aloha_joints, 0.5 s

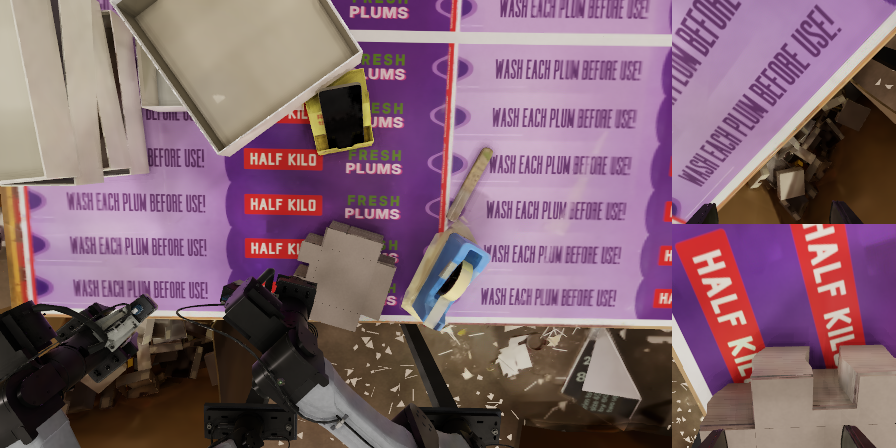R joints 45 144 150 -91 -2 -29, 343 126 122, 6 10 -99, 96 -26 3, 55. L joints 32 108 107 -88 0 83, 297 415 177, 0 0 -100, -78 -63 0, 56. Camera 576 43 846, -14 0 -99, 2 -100 -1
[0.555, 1.892, 1.864, -1.541, -0.002, 1.444, 0.60, 0.793, 2.506, 2.625, -1.581, -0.031, -0.509, 0.60]

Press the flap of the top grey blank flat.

[0.555, 1.892, 1.864, -1.541, -0.002, 1.444, 0.60, 0.726, 2.214, 2.103, -1.344, -0.029, -0.578, 0.61]
